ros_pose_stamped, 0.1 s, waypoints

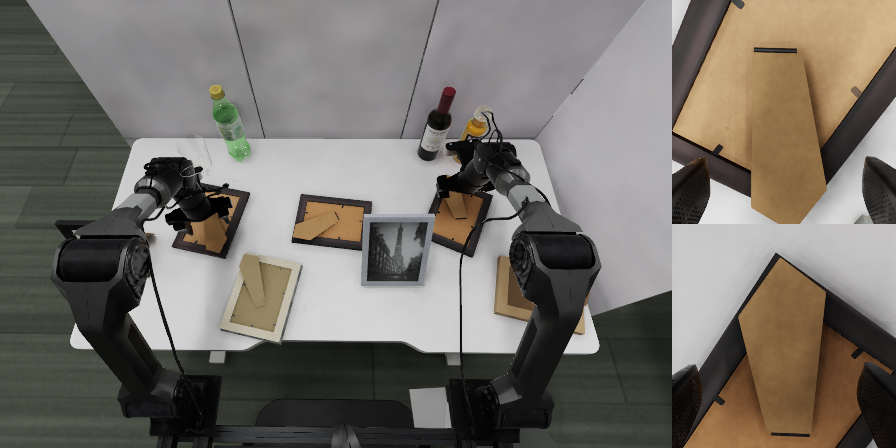R 490 -294 65, 25 3 -97, 18 -98 2, 84. L 380 320 64, -2 0 -100, 36 -93 -1, 81. Camera 3 -5 848, 44 2 -90, 3 -100 -1
right_pose: {position: {x: 0.4896, y: -0.2944, z: 0.0654}, orientation: {x: -0.988, y: -0.092, z: -0.127, w: 0.004}}
right_gripper: {position: 0.0837}
left_pose: {position: {x: 0.3799, y: 0.3203, z: 0.0639}, orientation: {x: -0.983, y: -0.183, z: 0.012, w: 0.003}}
left_gripper: {position: 0.0811}

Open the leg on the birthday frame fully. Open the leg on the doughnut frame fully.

right_pose: {position: {x: 0.4901, y: -0.2943, z: 0.0657}, orientation: {x: -0.988, y: -0.091, z: -0.126, w: 0.006}}
right_gripper: {position: 0.0847}
left_pose: {position: {x: 0.3806, y: 0.3204, z: 0.0642}, orientation: {x: -0.983, y: -0.183, z: 0.009, w: 0.003}}
left_gripper: {position: 0.0821}
